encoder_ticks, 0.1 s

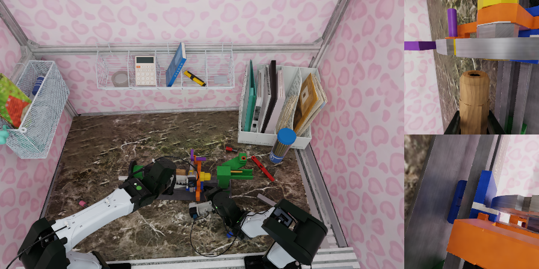R joints 46 89 17 46 17 -84, 286 -83 59, 80 41 -43, 37 23 90, 0. L joints -47 85 60 -23 -17 60, 314 45 158, 65 -26 -71, -72 7 -69, 26. Camera -88 -45 979, 57 -3 -82, -5 -100 0
2567,3064,2238,2573,2244,1094,0,1517,3015,2732,1791,1851,2727,26

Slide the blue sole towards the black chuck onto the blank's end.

2591,3080,2266,2580,2244,1112,0,1517,3015,2732,1791,1851,2727,0
